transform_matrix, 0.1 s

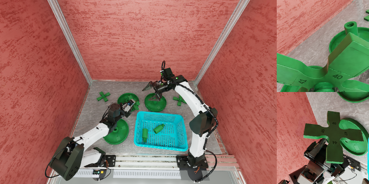R 360 -6 277, -3 83 -55, -31 -54 -79, 86. L 337 106 186, 78 -56 -28, -63 -70 -35, 23. Camera -110 55 878, 63 0 -77, 0 -100 0
right matrix: 0.950 -0.310 -0.031 0.360 -0.147 -0.536 0.832 -0.006 -0.275 -0.786 -0.555 0.277; gripper: 0.086
left matrix: -0.002 -0.626 0.780 0.337 -0.446 -0.697 -0.561 0.106 0.895 -0.349 -0.278 0.186; gripper: 0.023

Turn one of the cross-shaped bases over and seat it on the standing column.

right matrix: 0.932 -0.357 -0.066 0.330 -0.155 -0.554 0.818 -0.009 -0.328 -0.752 -0.572 0.296; gripper: 0.087
left matrix: -0.127 -0.593 0.795 0.337 -0.328 -0.731 -0.598 0.090 0.936 -0.337 -0.102 0.223; gripper: 0.000
